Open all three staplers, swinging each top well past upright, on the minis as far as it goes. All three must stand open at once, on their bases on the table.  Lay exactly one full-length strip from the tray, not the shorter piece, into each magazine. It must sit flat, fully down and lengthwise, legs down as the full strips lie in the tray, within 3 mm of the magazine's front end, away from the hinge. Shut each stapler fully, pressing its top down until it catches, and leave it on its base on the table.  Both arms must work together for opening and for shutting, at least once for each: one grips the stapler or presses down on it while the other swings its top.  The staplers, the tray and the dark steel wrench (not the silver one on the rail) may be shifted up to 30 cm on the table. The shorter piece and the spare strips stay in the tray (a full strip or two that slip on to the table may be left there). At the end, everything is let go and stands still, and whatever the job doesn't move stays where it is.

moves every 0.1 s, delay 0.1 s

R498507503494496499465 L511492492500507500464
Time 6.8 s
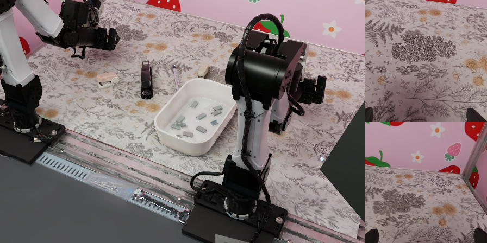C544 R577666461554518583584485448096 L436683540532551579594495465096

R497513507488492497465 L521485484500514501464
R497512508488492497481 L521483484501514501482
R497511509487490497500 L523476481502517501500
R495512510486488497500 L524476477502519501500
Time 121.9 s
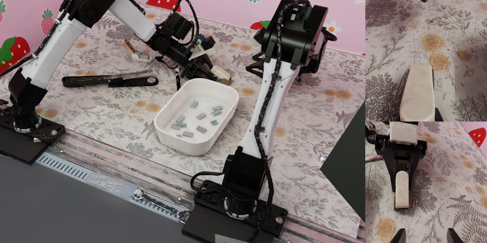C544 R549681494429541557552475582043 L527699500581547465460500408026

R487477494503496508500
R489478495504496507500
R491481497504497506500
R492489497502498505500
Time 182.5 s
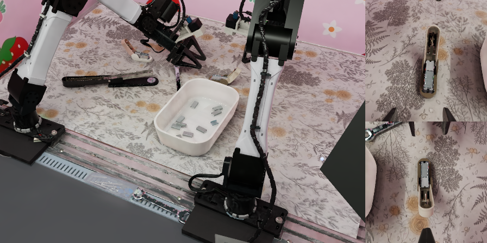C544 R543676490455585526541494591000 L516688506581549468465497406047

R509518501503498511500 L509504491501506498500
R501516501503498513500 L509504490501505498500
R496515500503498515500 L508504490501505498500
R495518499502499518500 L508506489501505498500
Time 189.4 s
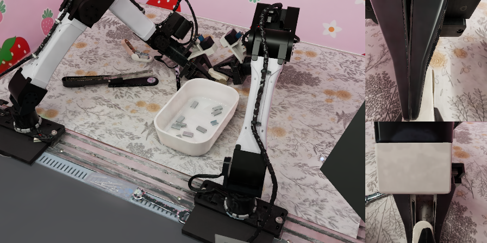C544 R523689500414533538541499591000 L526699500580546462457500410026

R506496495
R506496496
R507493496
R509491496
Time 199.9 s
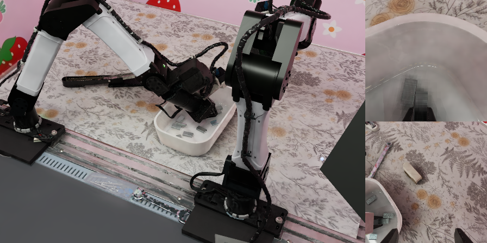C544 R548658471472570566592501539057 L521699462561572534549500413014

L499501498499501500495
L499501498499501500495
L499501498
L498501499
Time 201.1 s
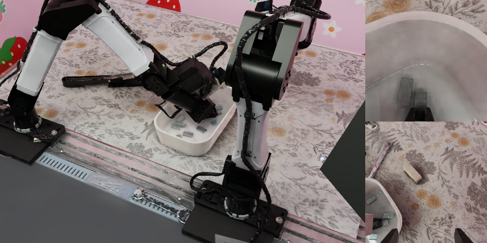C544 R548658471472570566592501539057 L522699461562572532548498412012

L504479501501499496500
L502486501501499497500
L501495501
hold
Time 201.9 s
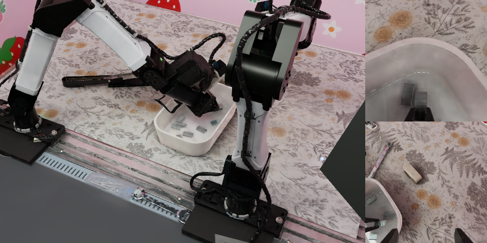C544 R548658471472570566592501539057 L522693462564569532548496412012

hold
hold
hold
R489501511500492501500 L502493500500500498500
R479503522500484501500 L503486500500500497500
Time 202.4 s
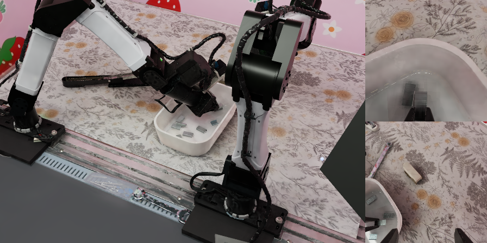C544 R548658471471570566592501539057 L522693462564569533548497413012

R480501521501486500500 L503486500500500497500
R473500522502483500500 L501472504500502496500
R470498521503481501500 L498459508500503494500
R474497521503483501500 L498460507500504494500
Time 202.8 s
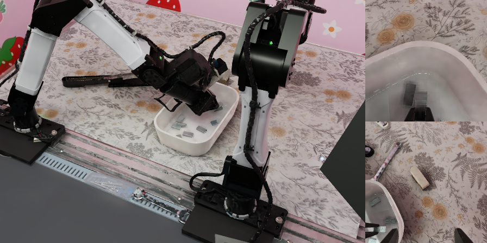C544 R543660477462570560586503551057 L522690462565568533548496413012

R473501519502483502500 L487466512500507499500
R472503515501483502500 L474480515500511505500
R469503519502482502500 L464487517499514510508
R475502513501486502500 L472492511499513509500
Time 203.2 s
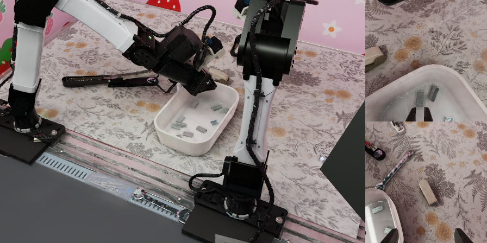C544 R537662484452569554576503564057 L519678467569565532546495411009

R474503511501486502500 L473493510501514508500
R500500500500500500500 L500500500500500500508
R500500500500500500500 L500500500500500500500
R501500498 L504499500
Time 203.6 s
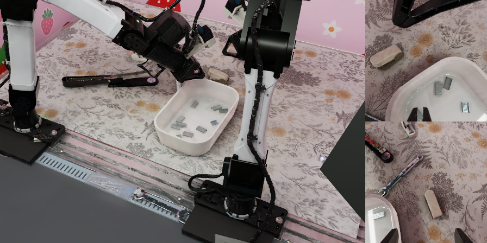C544 R532663488446568550570503571057 L513674472567568529541498409007

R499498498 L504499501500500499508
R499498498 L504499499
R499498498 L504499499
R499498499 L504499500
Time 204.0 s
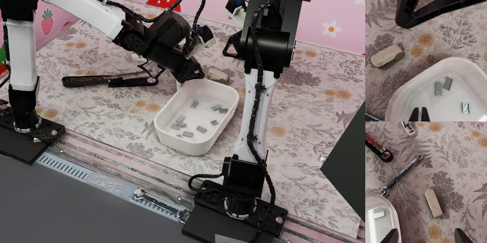C544 R532664488446568550570503571057 L513674472567568530542498409005

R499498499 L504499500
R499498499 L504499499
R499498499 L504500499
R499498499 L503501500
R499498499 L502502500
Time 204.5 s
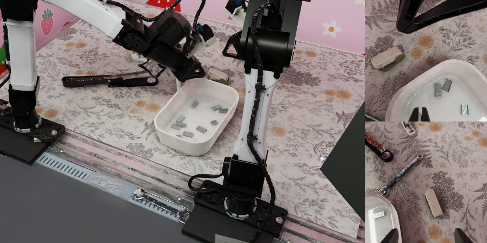C544 R532664487446568549570504571057 L514673472568567530542498409005

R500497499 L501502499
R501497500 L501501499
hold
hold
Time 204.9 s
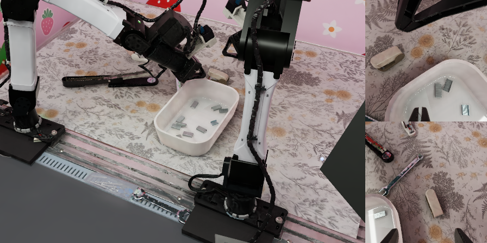C544 R532663487446568550570503571057 L514674473567568530542498409005

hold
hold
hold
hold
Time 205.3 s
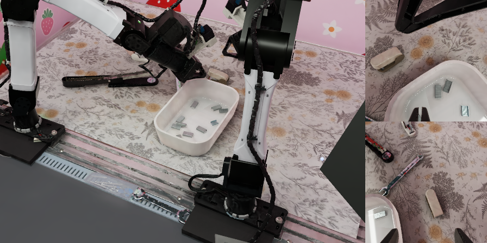C544 R532663487446568550570503571057 L514673473568567530542498409005

R512496491500507499500 L502505497495496504520
R523492483499514499500 L504509496492491509520
R524491483499514498500 L503510496492491509511
R529489482500517498500 L496513495491489513500
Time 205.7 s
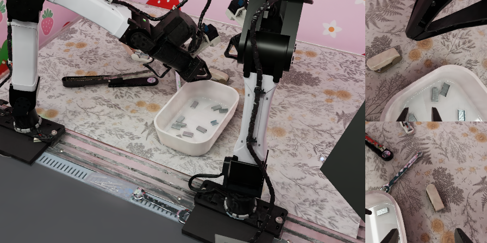C544 R535662483450569553575504566057 L518673472566569530545495411024

R530493479500519498500 L488517495491486516500
R525500480498517499500 L487516497493487515500
R528497479499519498500 L483516497494485517500
R530496479500521498500 L479517497494483519500
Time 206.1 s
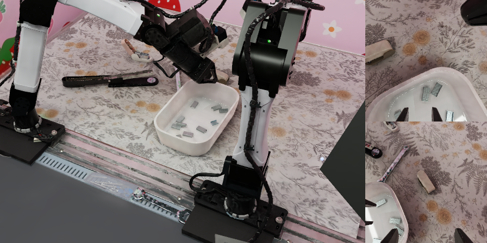C544 R542658476460569560585503553057 L520675470557577529554491416024

R525500481500518498500 L481514499496485517500
R527499479501520498500 L477513499497483518500
R528500477501521498500 L472513499497481520500
R524502482501518499500 L475511500499484517500
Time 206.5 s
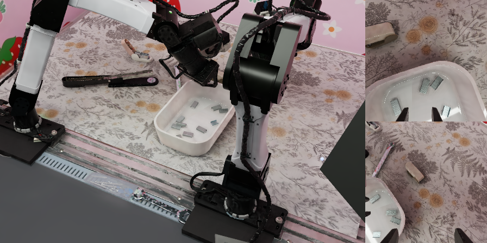C544 R549657467475570567594501533057 L519678468542585530567493426024

R525500480502519499500 L470511499500483519500
R526502478502521499500 L465511500501481522500
R529506470502525499500 L464513501502478523500
R529504471503525499500 L461516502503478523500
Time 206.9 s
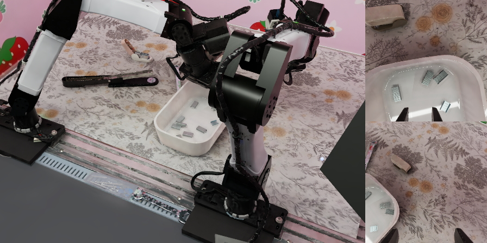C544 R554657459487569571599501517057 L518679466530590533577498436024

R523502481503520499500 L459516503504482522500
R521503486503517499500 L463519507505488518500
R518504490502514499500 L470519510505492514500
R517505489502513499500 L475519511505495511500
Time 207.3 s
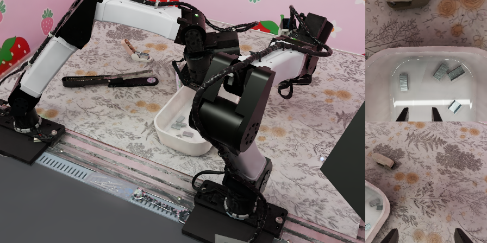C544 R559658450503567574600501496057 L513684466514592536586507449024

R515503492502511499500 L477520510504496511500
R514502494502509498500 L478521509504497510500
R513502495502508498500 L480518509504498509500
R512502496502508498500 L480517510504498509500
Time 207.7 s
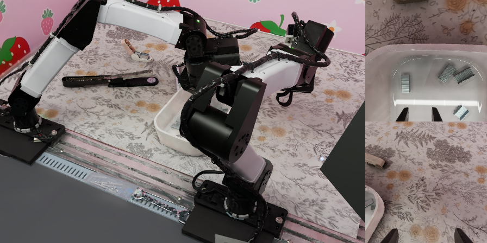C544 R561659447508566574599501488057 L512687466511592536586509450024

R512502496502508498500 L482515511504499508500
R512502496502508498500 L482516511504499508500
R512501496502507498500 L481515511504499509500
R511501499501505498500 L481512511504499509500
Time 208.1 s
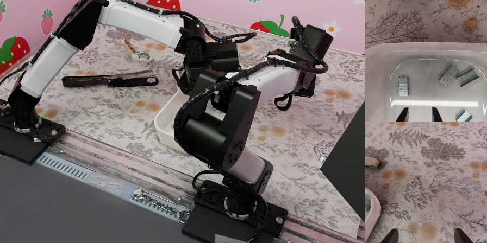C544 R562660445513566574598501482057 L512691466512592536586509450024

R509500501501503498500 L481509510504499509500
R508500502501502498500 L480508510504499509500
R508500502501502498500 L479508510504499510500
R508500502 L479508510504499510500
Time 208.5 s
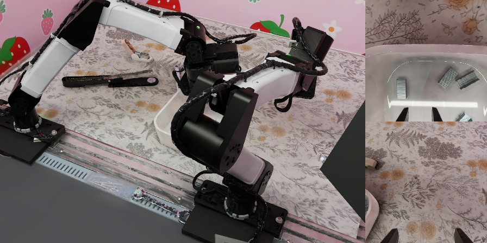C544 R563660444514565575598501480057 L512691466512592537587509451024

R506501502 L482506508503499509500
R504502502 L485504505502500507500
R502502501 L490502502501500505500
L495500500
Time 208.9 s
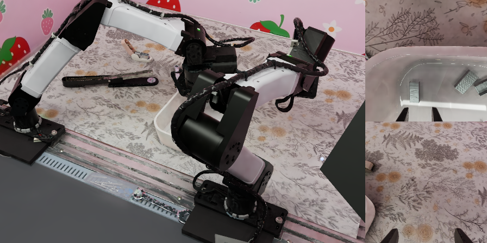C544 R564660445516564575598500479057 L508693469506592539586515452024

L499499500
hold
L503499499
L503498500
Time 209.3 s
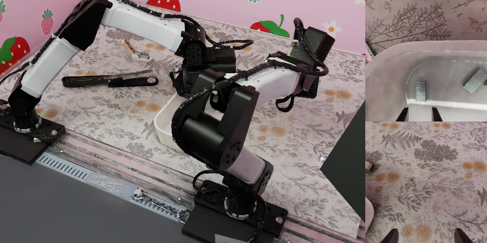C544 R564660445516564575598499479057 L507693469503592540586518452024

L503498499
L503498500
L503498499
L502499499
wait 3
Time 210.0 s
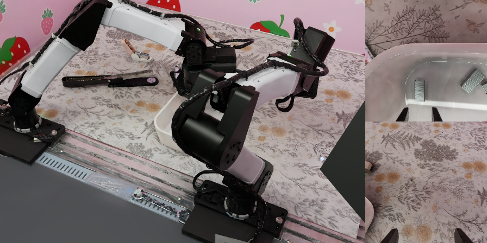C544 R564660445516564575598499479057 L507693469504592540586517452024

L501507501
L501513502
L501518503500501500500
L500521504
L499519504
L499516503
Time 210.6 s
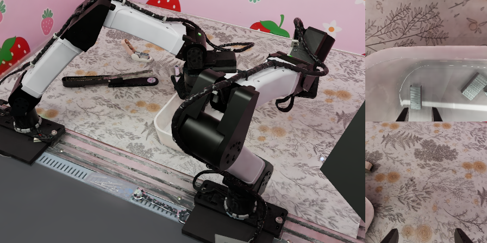C544 R564660445516564575598499479057 L508697469504592540586517451024

L499511502
L499508501
L498506501
L498506501
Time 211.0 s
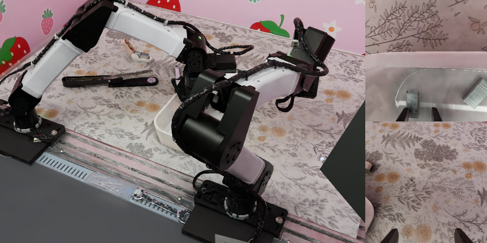C544 R564660445516564575598499479057 L508698470505592540586517451024

L497505501
L497505501
L497505501
L498503501
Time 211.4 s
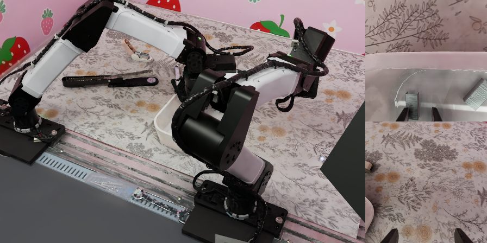C544 R564660445516564575598499479057 L508699470505592540586517451024

L498503501500500500495
L498503501500500500495
L497502500500500501495
L498503499499500500495
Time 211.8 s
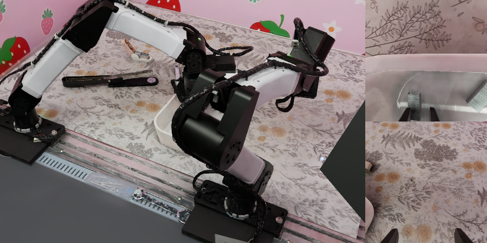C544 R564660445516564575598499479057 L508699471505591541585518451020

L499503498498500500495
L499503497498500500495
L500503497497500499495
L500503496497500499495
